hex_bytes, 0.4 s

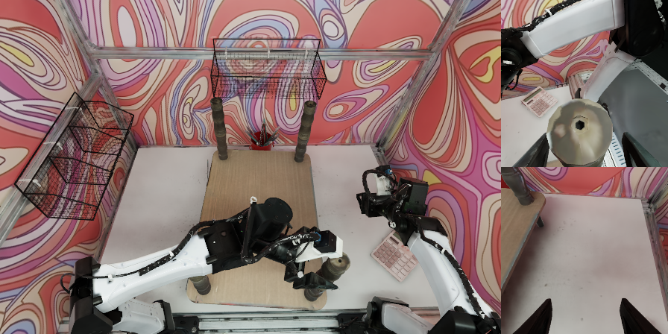R 383 701 454, -8 63 77, 99 0 11, 65. L 173 552 179, 92 31 -23, -25 1 -97, 67. Camera 894, 0 78 63, 100 -1 0

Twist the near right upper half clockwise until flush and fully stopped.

80080080080080080044980F7E3802B518026F13F6
